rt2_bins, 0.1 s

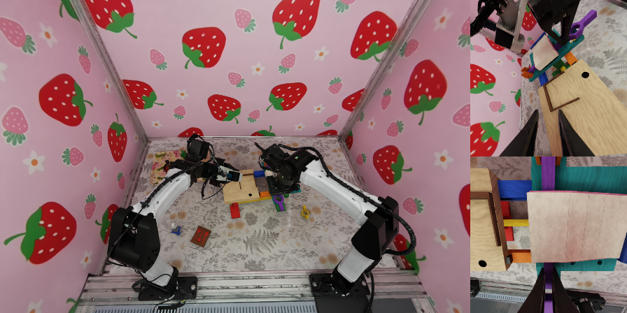R 292 -98 186, 21 3 -98, 13 -99 0, 11. L 348 63 220, 22 -81 -55, -78 20 -60, 30. Camera -107 71 893, 63 -1 -78, -2 -100 0

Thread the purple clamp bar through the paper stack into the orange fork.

0 128 128 128 128 128 128 255 128 128 128 128 128 128 175
